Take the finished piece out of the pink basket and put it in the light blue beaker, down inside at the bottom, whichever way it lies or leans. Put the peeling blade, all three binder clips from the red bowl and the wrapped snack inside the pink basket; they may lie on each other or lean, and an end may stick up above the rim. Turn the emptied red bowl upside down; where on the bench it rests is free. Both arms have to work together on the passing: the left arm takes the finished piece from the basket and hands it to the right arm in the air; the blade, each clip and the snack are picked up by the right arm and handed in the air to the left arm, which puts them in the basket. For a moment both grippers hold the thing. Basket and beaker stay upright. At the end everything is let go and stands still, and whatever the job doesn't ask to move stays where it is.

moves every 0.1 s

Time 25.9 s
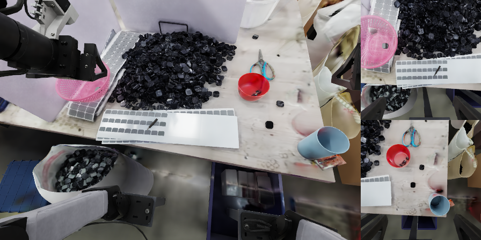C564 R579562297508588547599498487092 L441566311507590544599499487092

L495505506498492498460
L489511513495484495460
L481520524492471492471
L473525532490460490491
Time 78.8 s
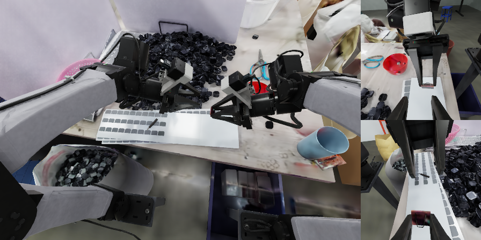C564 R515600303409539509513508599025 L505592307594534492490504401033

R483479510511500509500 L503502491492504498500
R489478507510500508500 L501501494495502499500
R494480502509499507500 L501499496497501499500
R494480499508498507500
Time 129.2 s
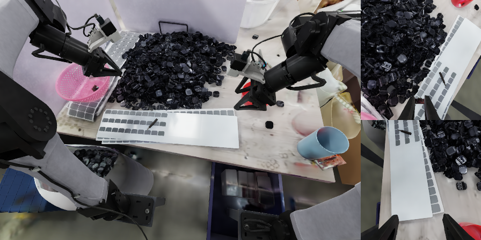C564 R535602314441581504523512597062 L442592336555582515551482416014

R538520505482508471500 L424520529485468520500
R539520504483509471500 L423521530488467518500
R538520503483509471500 L422522531490466518500
R535519502484508472500 L425522529492467516500
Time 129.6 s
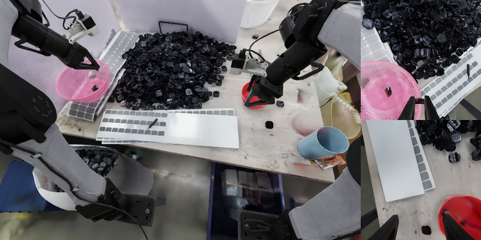C564 R544606318464593499534514593062 L420594345533592523576489436014

R533518502485507474500 L428521531495469515500
R529516501487507477500 L438520528497473513500
R527514500488506479500 L445519526499476511500
R522511499490505483500 L456518522500480509500
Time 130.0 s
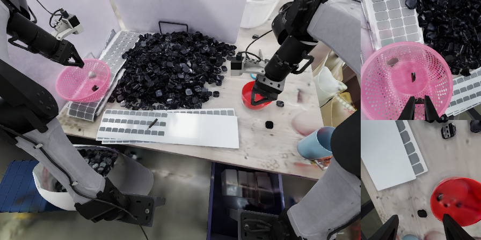C564 R550609320483598494541513590062 L405596350516595526590497456014

R519510498491504486500 L462516521501484507500
R515509497492504489500 L469515518501488505500
R512508498493503492500 L474514516501490504500
R509508498494502494500 L480515513500492503500
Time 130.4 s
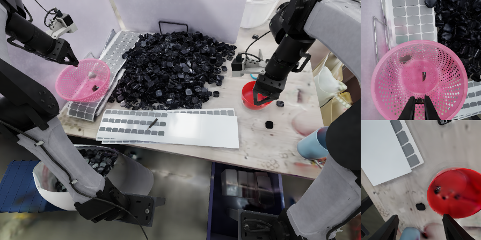C564 R553610320490599491544512589062 L399596352510595528593500464014

R507508498494501495500 L484515511500494503500
R506508498494501496500 L485514512500495503500
R506508498494501496500 L486515511500496502500
R505507498496501497500 L487515511500496502500
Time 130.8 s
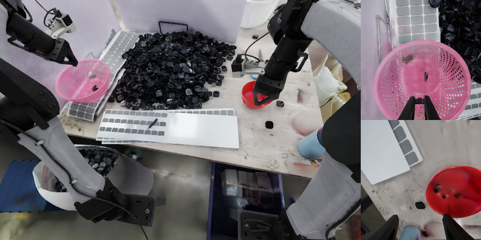C564 R554611320493599488545514588062 L398597353509596528594502466014

R503503497497501498500 L489513509500497502500
R502500498 L491508506
L494501503
L498498502
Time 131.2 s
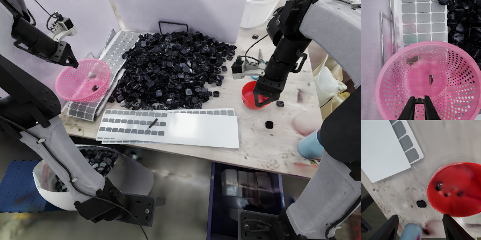C564 R555611320494599487546515588062 L396600355507596528595503468015

hold
hold
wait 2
R502507518512496499500 L497509507502500501500
R505515536523493498500 L493518515504500502500
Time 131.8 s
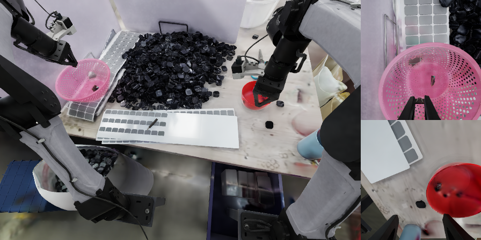C564 R555613321494599488546513588062 L395600356505595530595505469015

R505525530523492498500 L493537515502500501500
R505525520522491499500 L495551511499500499500
R503517506513494499500 L498553505497500499500
R502511496505496500500 L500548502497500499500
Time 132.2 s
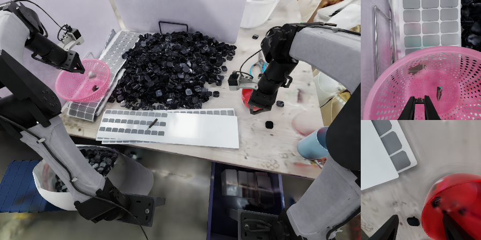C564 R555625321495600494542508591062 L393613358506596529595504469015

R500510496501497500500 L502541498497500499500
R500513494498497500500 L503537495497500498500
R500515494497497500500 L505530493496500498500
R499518493497497501500 L506524491495500497500
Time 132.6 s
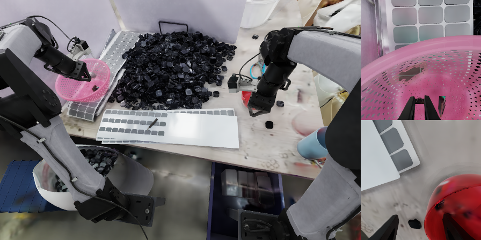C564 R555627319495600492541510590062 L394622357507596526595502469015

R498517493496497501500 L505516492496500498500
R498515493497496500500 L506513491496501498500
R499510496499496500500 L506512491496501498500
R499507497500497500500 L505510492496500498500
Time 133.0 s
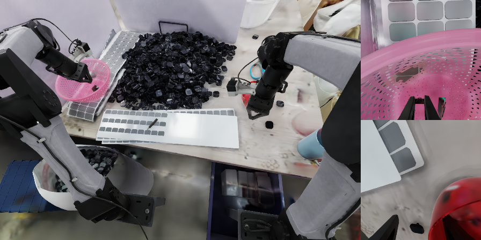C564 R555630318495599488541513590062 L394624357507597525595501469015

R499507497500497500500 L505509493497501498500
R499507497500497500500 L505509493497501498500
R499507497500497500500 L505508493497501498500
R499507497500497501500 L505509493497501498500
R499505499501497501500 L504507494497501498500
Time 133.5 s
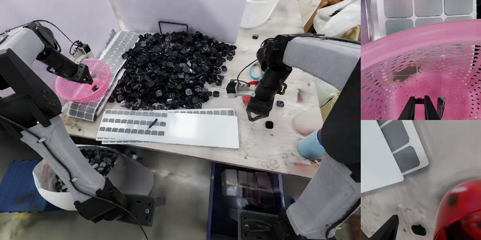C564 R554631317495599487540514591062 L395625356508597524595500469015

R500502502502498500500 L503504496
R500500503 L503502498
R500499502 L503502498
L502502498
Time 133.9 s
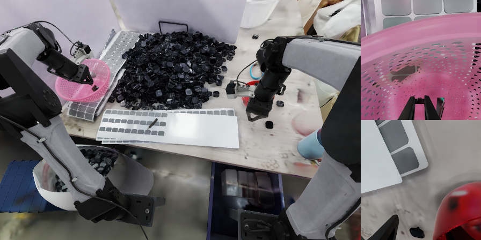C564 R554632317495599488539513591062 L395625355508597523595499469014

L502502498
R500498500 L502501499
R500498500
R500498500
R500498500
R500498500
R500498500
R500498500
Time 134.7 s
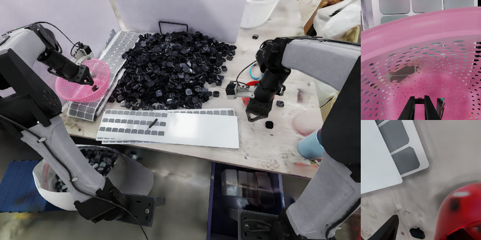C564 R554632317495599488539513591062 L395626355509597523595499468014

R500497501
R500497501
R500497501
R500497501
R500498501
R500498501
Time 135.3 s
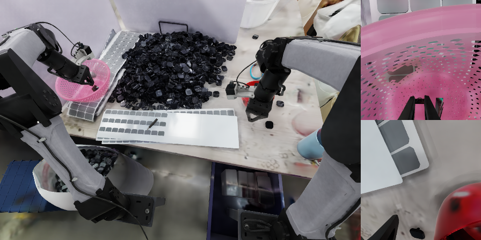C564 R554632317495599488539513591062 L395626355509597522595498468014

R500499501 L500499501501500500512
R501500500500500500500 L500499501501500501512
R501502500 L500499501500500501507
R500503500499500500500
